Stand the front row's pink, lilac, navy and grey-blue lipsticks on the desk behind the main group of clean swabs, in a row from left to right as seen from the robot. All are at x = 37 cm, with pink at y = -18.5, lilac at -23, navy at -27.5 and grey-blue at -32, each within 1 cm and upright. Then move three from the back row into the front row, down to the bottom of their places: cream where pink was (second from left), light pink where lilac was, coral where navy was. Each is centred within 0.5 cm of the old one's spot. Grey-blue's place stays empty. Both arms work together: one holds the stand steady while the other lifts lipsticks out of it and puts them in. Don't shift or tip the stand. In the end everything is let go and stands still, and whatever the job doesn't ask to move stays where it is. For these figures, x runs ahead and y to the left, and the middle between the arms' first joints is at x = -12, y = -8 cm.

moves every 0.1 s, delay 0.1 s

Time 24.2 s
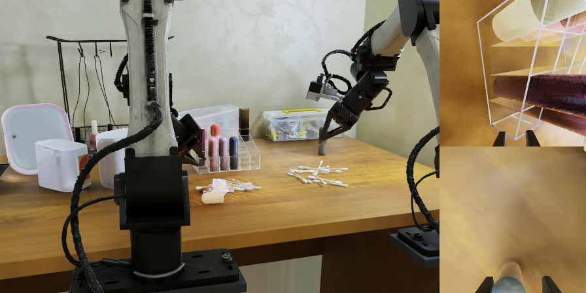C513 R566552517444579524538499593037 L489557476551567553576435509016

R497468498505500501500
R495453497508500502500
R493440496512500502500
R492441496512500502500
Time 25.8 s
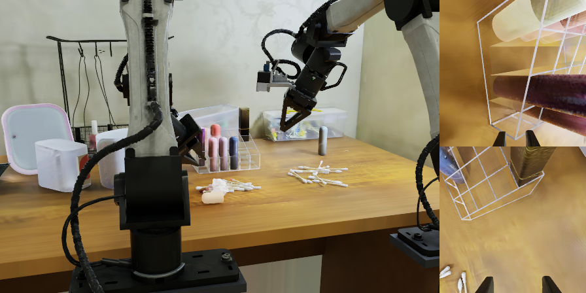C513 R535543497456589511515495599037 L489557476551567553576435509016

R466487477499497492500
R466489479499497492500
R467495479498497492500
R469505482496499492500
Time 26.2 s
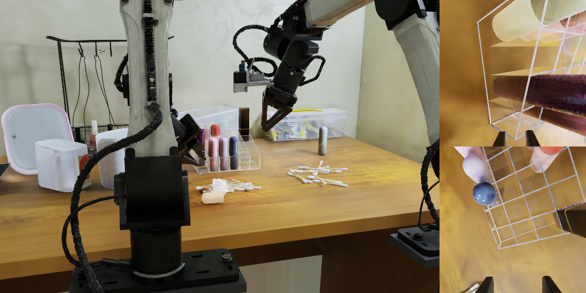C513 R523541489462592508507495600037 L489557476551567553576435509016

R473513487496500493500
R480513492496501494500
R484510497498502496500
R485506500499503498500
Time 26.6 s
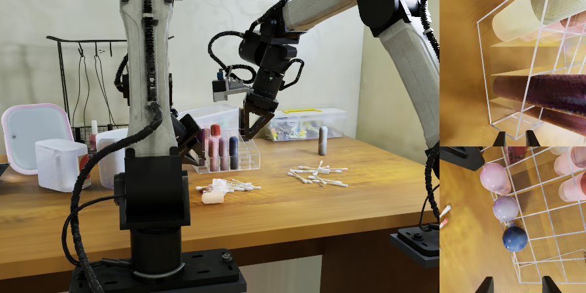C513 R515545484468595503504498600037 L489557476551567553576435509016

R486504501
R486504502
R488501503
R488500504
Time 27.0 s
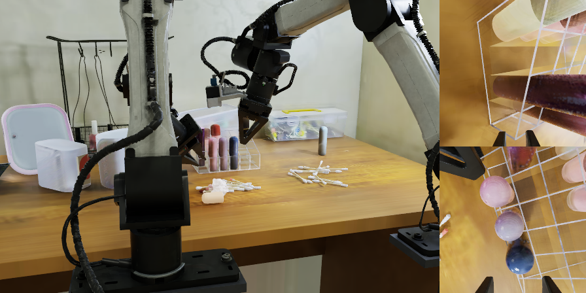C513 R512548484470595502505500600037 L489557476551567553576435509016

R487499504
R485500504
R484501504
R486500504
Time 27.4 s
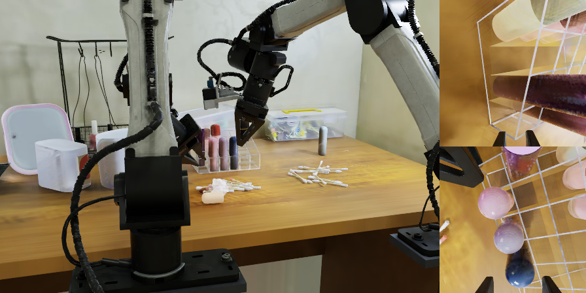C513 R510549484470595502505500600037 L489557476551567553576435509016

R489499504
R491497504
R492497504
R492497503
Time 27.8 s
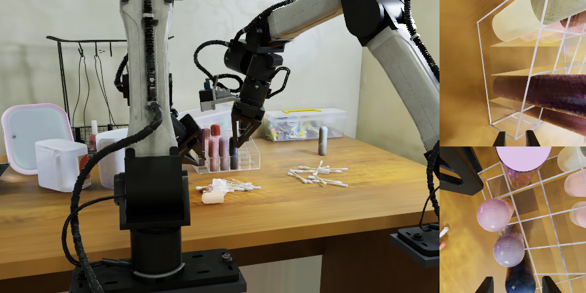C513 R509549484470595502505500600037 L489557476551567553576435509016

R493498503
R493497503
R494498502
R497499501
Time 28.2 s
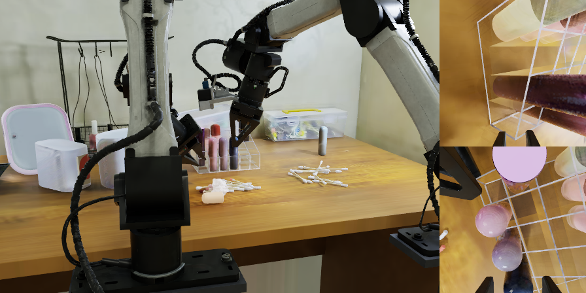C513 R508549484470595502506499600037 L489557476551567553576435509016

hold
hold
hold
R500500501500500500495
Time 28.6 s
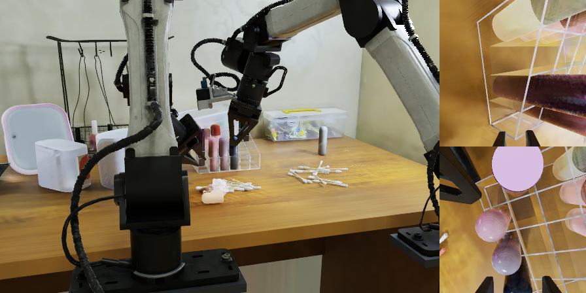C513 R507549484470595503506499600037 L489557476551567553576435509016

R500500501500500500495
R500500501500500500494
R500500500500500500494
R500499500500500500494
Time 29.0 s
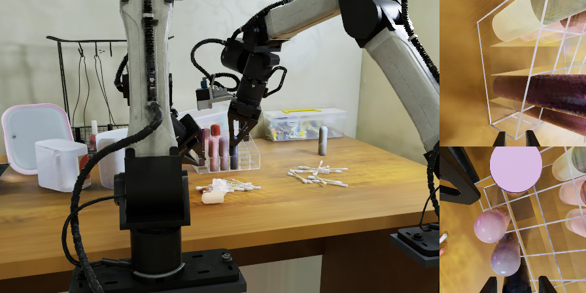C513 R507549484470595503506499600031 L489557476551567553576435509016

R500499500500500500494
R500499500500500500494
R500500500500500500494
R501500500500500500494
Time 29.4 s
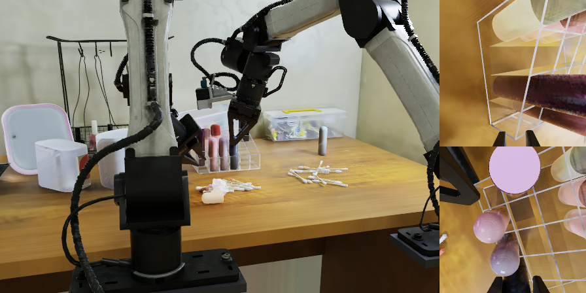C513 R507549484469595503506499600022 L489557476551567553576435509016

R500500500500500500494
R501500500500500500494
R501500500500500500495
R501500500500500500495
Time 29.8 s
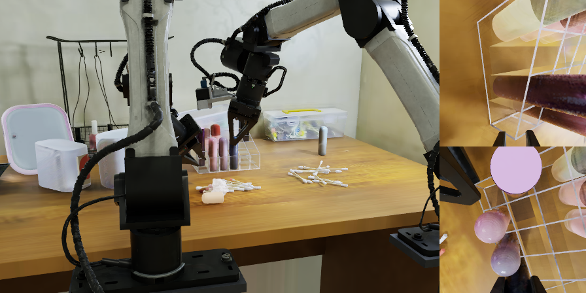C513 R507549484470595503506499600020 L489557476551567553576435509016

R501498499500500500507
R501496498
R502492498500500501500
R502488497501500502500
R501482498502500502500
R502477497503500503500
R502469497504500504500
R503461496505499505500
R503452495507500506500
